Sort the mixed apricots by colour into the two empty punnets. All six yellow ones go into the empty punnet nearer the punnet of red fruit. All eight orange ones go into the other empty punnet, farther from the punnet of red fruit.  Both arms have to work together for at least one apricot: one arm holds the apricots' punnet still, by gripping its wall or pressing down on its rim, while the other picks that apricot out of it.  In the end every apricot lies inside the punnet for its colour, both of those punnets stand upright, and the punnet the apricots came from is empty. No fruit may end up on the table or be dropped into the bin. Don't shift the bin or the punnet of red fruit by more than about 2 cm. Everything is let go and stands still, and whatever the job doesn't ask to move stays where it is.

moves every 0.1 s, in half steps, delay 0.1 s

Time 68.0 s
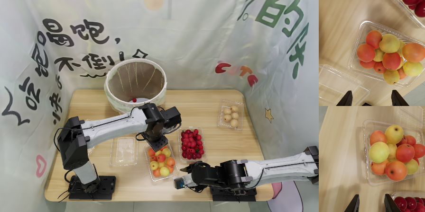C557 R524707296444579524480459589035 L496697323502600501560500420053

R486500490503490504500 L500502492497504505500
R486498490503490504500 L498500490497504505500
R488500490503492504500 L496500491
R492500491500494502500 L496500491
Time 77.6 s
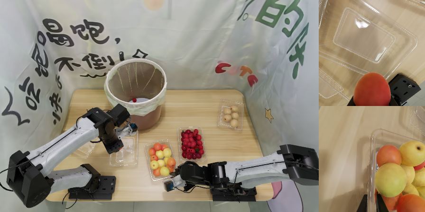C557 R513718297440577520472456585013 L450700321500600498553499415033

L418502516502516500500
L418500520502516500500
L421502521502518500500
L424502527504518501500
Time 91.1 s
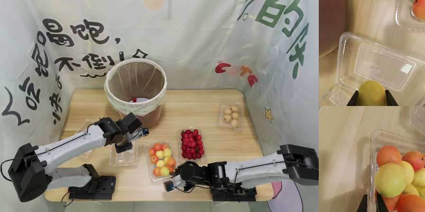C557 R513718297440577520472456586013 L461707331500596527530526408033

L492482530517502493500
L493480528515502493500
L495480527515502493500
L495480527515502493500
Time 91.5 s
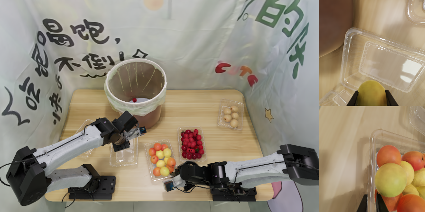C557 R513718297440577520472456586013 L458708334501596529530528409033

L499480525515502491500
L502478520513502491500
L508476519513500491500
L509476515511500492500
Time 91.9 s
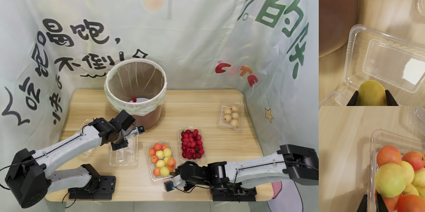C557 R513718297440577520472456586013 L456708335501595531529529409033

L509476515511500492500
L509476513511500492500
L509478513509500492500
L506484511507498495500
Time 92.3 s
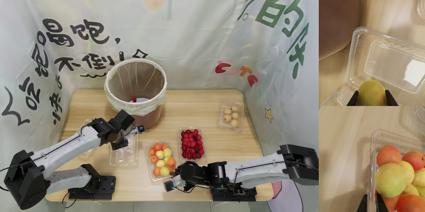C557 R513718297440577520472456586013 L457707336503594533529531409033

L505490507
L505492507
L503492506
L503492504
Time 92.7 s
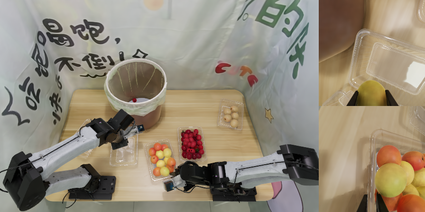C557 R513718297440577520472456586013 L457706337504594535529532410033

L500496502
L500498502
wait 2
L500526498500502502500
L500554498
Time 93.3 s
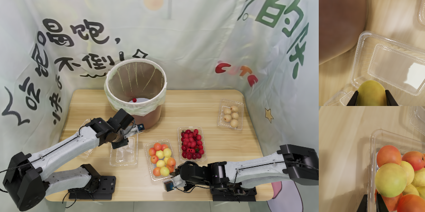C557 R513718297440577520472456586013 L458705338505593536530533410033

L499580496499504504500
L497594493497506505500
L502576498499506504500
L504558501
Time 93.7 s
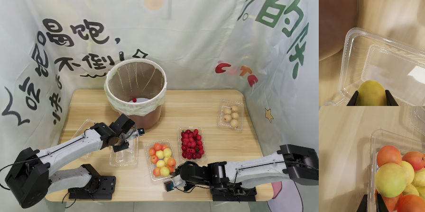C557 R513718297440577520472456586013 L456716337503594535529532410033

L507542503
L504540499
L499532496500504502514
L498524492498504502509
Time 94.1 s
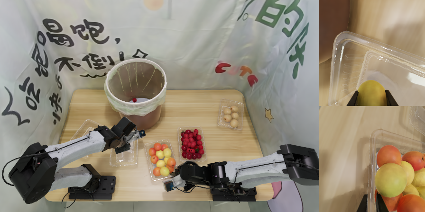C557 R513718297440577520472456586013 L458721338504593536530534411035

L497518493
L494518489497504505500
L493520487495504505500
L491520485495504505500
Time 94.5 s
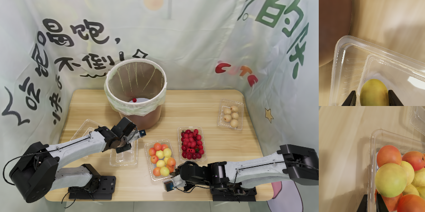C557 R513718297440577520472456586013 L458721339505592538530535411043

L491516487495504505500
L497464472496504503500
L502414459
L523394461494500501500
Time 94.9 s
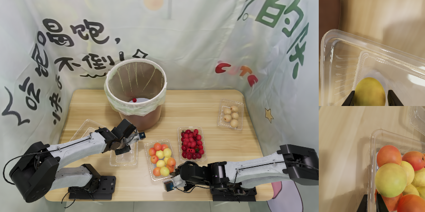C557 R513718297440577520472456586013 L457721336504593536526533410043

L537400468488494502500
L557424467473490509500
L572432462466490513500
L576442463467488510500
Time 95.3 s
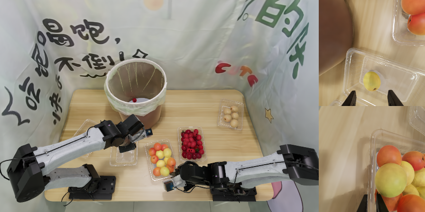C557 R513718297440577520472456586013 L468705333506594532524530408043

L568448464471488506500
L558474464472488503500
L558494464473488505500
L565510465473490505500
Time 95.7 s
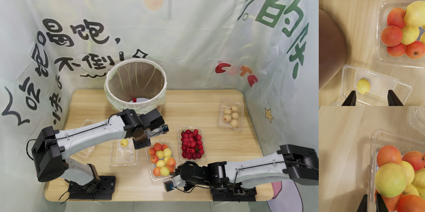C557 R513718297440577520472456586013 L483698330503598522524520405043

L573514468474490503500
L574512471476492503500
L568510475478492500500
L551506478480492500500
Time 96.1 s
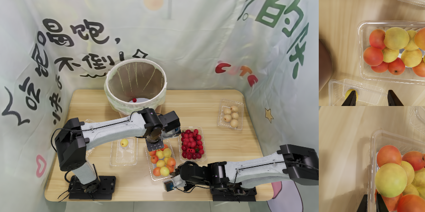C557 R513718297440577520472456586013 L495701327500599511525511404043

L539504478482492501500
L531502480484494503500
L531502480486494503500
L525502483486496503500
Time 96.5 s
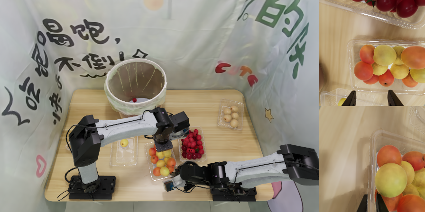C557 R513718297440577520472456586013 L503703325500600506527505404043

L519500484488496502500
L516500487488496502500
L510498486490496502500
L510498486492496502500
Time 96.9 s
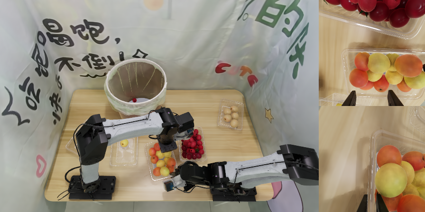C557 R513718297440577520472456586013 L507704324500600503527502404043

L510498488493496503500
L514500487493496503500
L510500490494496503500
L502498489494496503500
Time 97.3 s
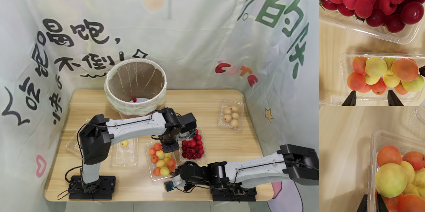C557 R513718297440577520472456586013 L509704323500600502527502404043

L498496490494496503500
L497496493494496501500
L497496493494496501500
L497496493494496501500
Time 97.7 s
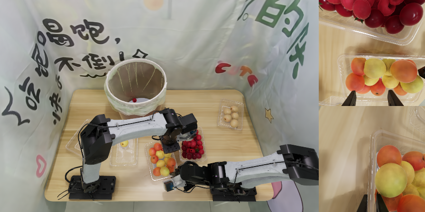C557 R513718297440577520472456586013 L510705323500600502527501404043

L497496494494496501500
L499496496
hold
hold
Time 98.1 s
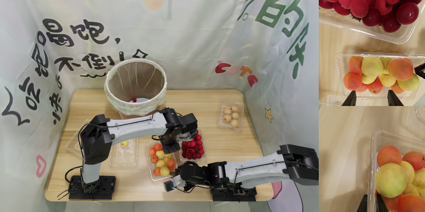C557 R513718297440577520472456586013 L510704322500600499529499404043

hold
hold
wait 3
L500526502
L500554502
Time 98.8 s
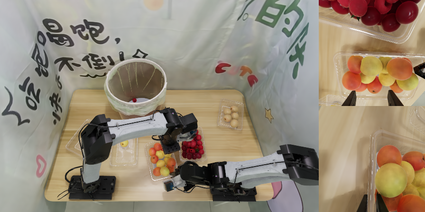C557 R513718297440577520472456586013 L510704322500600499529499404043

L500578500
L500590500
L507566503
L511538506503502495500
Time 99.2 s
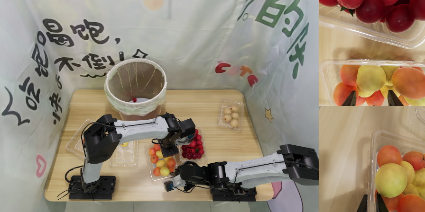C557 R513718297440577520472456586013 L508715321497600497529498404043

L511524506505502493500
L507526505
L500524502502500500495
L498518502502500500495
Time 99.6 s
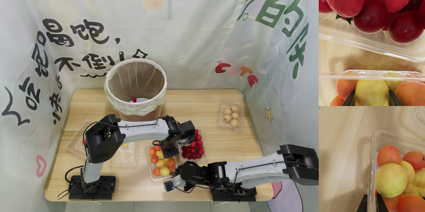C557 R513718297440577520472456586013 L510718322499600498529499404042

L498512502502500500492
L496510503502500500492
L496510501502500502492
L494510501502500502492
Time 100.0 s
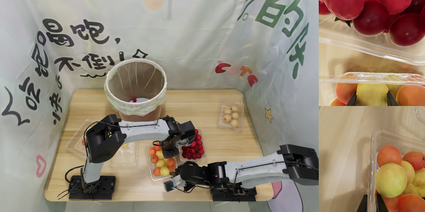C557 R513718297440577520472456586013 L510719322500600499529499404035

L494508501500500502495
L496508501500500502495
L496492499500500502506
L496476499
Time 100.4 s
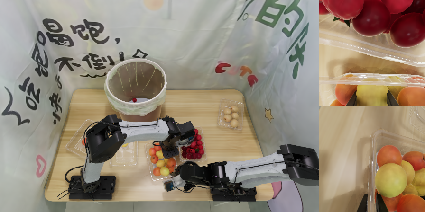C557 R513718297440577520473456586013 L510720322500600499529499404035

L492438500
L488400500
L468384504504500497500
L446382504505502495500
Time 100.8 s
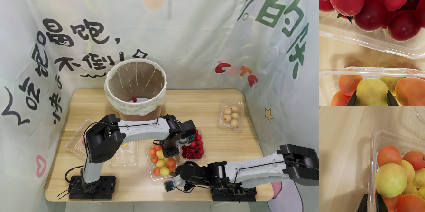C557 R513718297440577520473456586013 L509715322498600498529499404035

L421396503507502497500
L409416505508502500500
L401448503509502502500
L401464505509504502500
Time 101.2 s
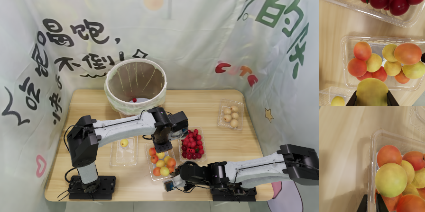C557 R513718297440577520473456586013 L500701322502600501530501405035

L402482507508504500500
L408490510510506498500
L412500511511506496500
L419502512513506493500
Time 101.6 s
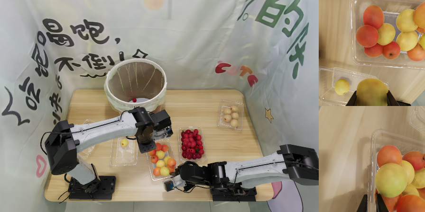C557 R513718297440577520473456586013 L484701322499600503531503405035

L425502514515506491500
L434500517515508491500
L454496515513508491500
L464494515511508494500
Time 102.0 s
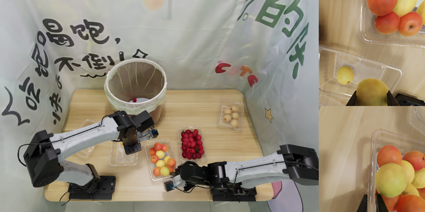C557 R513718297440577520473456586013 L470704323501600506532506405035

L468494512511508494500
L467494510509506496500
L471492510509506496500
L478492510509506496500
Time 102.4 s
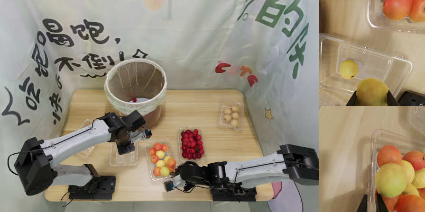C557 R513718297440577520473456586013 L464705324502600508531507405035

L483492509507506497500
L485492507507504497500
L487490509507504497500
L485492507506504497500
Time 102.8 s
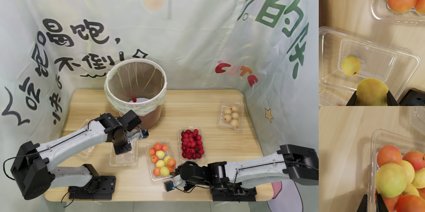C557 R513718297440577520473456586013 L461706324502600509530508405035

L483490507506504497500
L489490506505504495500
L495488505505504495500
L501488504505504495500
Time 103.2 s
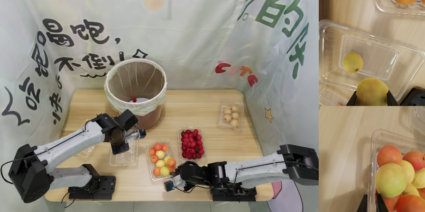C557 R513718297440577520473456586013 L458706325502600510530509405035

L501488504506504497500
L501488504506504497500
L501488504506502497500
L503490504
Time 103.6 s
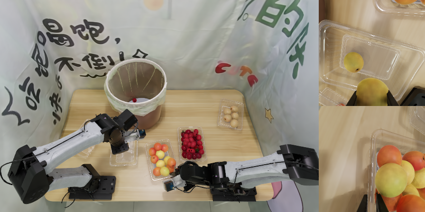C557 R513718297440577520473456586013 L458706325503599511529509405035

L500494502
L500496502
hold
hold
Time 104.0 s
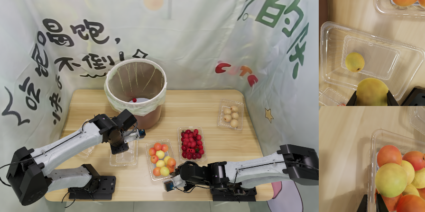C557 R513718297440577520473456586013 L458705325504599512529510405035

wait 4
L500524500
L498550498
L495576497
L498586498500502500500
L505570505
L508554511
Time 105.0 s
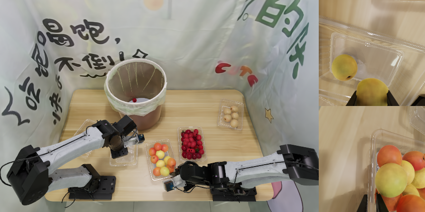C557 R513718297440577520473456586013 L456715323502599510528509405035

L511540512503500495500
L508536509
L505528503500500498514
L502520500500500498509
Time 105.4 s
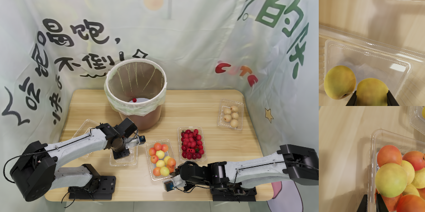C557 R513718297440577520473456586013 L458721325504599512528511405037

L500514498
L497514496
L497512494
L497510494
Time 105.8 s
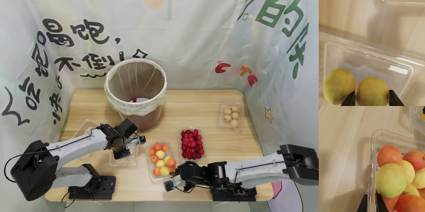C557 R513718297440577520473456586013 L458722325505599513528511405044

L497510493
L500460490
L501414484
L525394481496502501500
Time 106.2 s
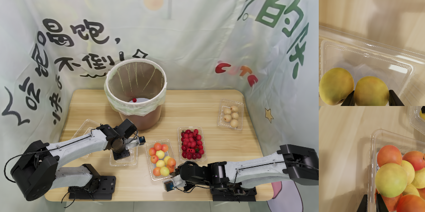C557 R513718297440577520473456586013 L457721325504599512528511405044

L544398477494504501500
L552430465487504509500
L554448461482502512500
L560462464484500511500
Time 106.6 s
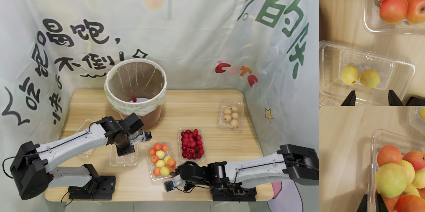C557 R513718297440577520473456586013 L467706323506599512523510403044

L567468467485500507500
L573484466487500507500
L569494468487498505500
L554498473489498504500
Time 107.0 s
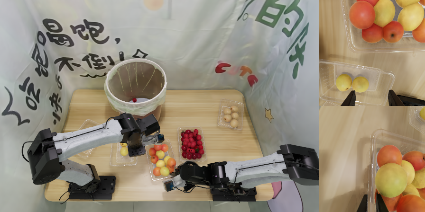C557 R513718297440577520473456586013 L478702319502600506519506402044

L545498479490496502500
L539494480492498502500
L539494480492500502500
L533496481494500501500
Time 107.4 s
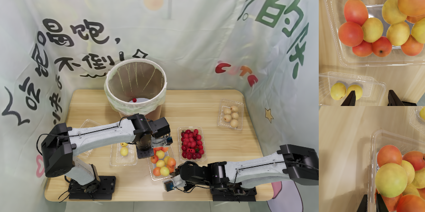C557 R513718297440577520473456586013 L485703317500600502518502402044

L527496483494500501500
L524496485
L524494485
L524494485
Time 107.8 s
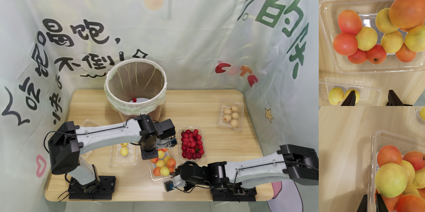C557 R513718297440577520473456586013 L489704316499600501518501402044

L524494485
L520494488
L514494489
L508494490
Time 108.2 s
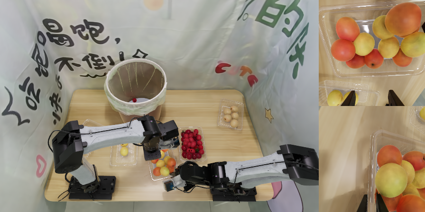C557 R514718297440577520473456586013 L491704316499600501518501402044

L508494490
L508494490
L508494490
L506494491
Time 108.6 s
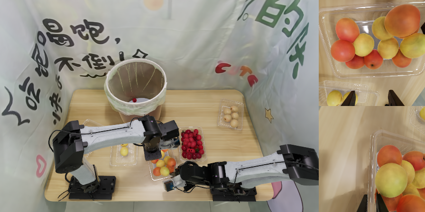C557 R514718297440577520473457586013 L492704315499600501518501402044

L501496494
L497498496
hold
hold
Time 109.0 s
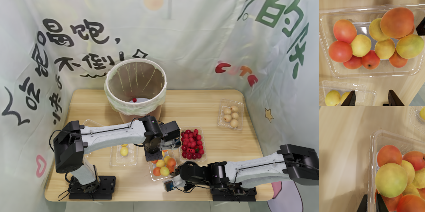C557 R514718297440577520473457586013 L493703314499600500518500402044

hold
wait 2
L502526502
L505554503
L503578504
